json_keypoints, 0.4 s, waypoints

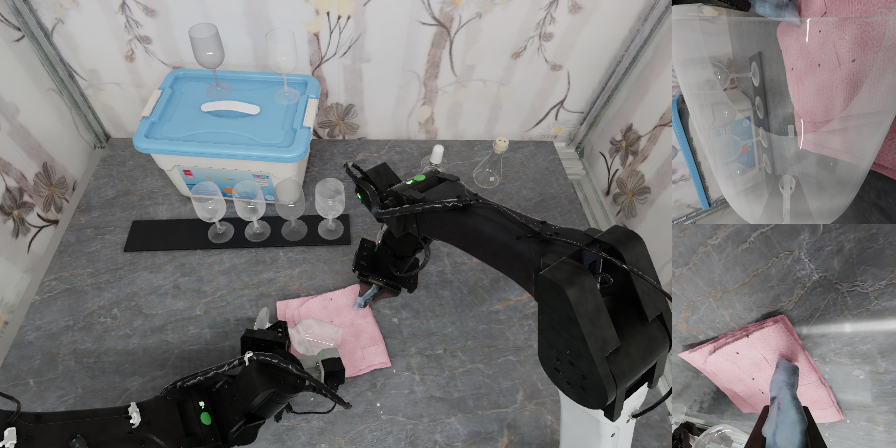R 311 -49 67, -12 29 -95, -23 -94 -25, 21. L 242 96 71, 85 -15 -51, -51 7 -86, 7. Camera -6 -2 712, 58 2 -81, 2 -100 -1
{"right": {"points": [325.0, -83.1, 181.5, 315.4, -29.7, 72.5, 305.9, -68.0, 62.2]}, "left": {"points": [140.1, 114.2, 132.7, 234.8, 97.3, 59.7, 248.4, 95.5, 82.7]}}

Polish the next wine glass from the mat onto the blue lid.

{"right": {"points": [322.5, -84.4, 168.5, 306.5, -45.9, 55.5, 301.7, -64.9, 51.5]}, "left": {"points": [138.0, 119.7, 127.6, 234.0, 105.3, 56.4, 244.3, 103.2, 73.5]}}
